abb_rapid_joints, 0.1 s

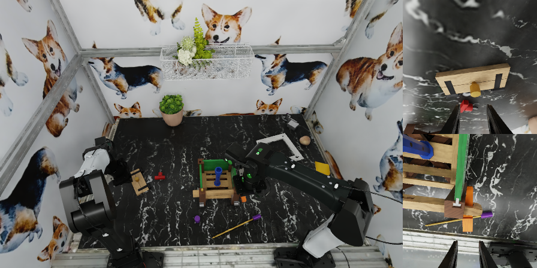R joints 46 90 80 -78 1 39, 195 -104 159, 3 0 -100, 13 -99 0, 26. L joints 20 98 67 -53 14 -95, 319 373 77, 17 -19 -97, 91 40 8, 32. Camera -130 61 891, 64 -1 -76, -3 -100 -1
T_ROB_R: MoveAbsJ [46.3,90.1,80.1,-78.2,1.0,39.0], vmax, fine, tool0;
T_ROB_R: g_MoveTo 25.9;
T_ROB_L: MoveAbsJ [20.2,98.3,67.3,-53.2,14.4,-94.6], vmax, fine, tool0;
T_ROB_L: g_MoveTo 32.2;

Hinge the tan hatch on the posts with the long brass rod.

T_ROB_R: g_MoveTo 25.2;
T_ROB_L: MoveAbsJ [25.1,101.4,69.1,-54.4,25.6,-93.1], vmax, fine, tool0;
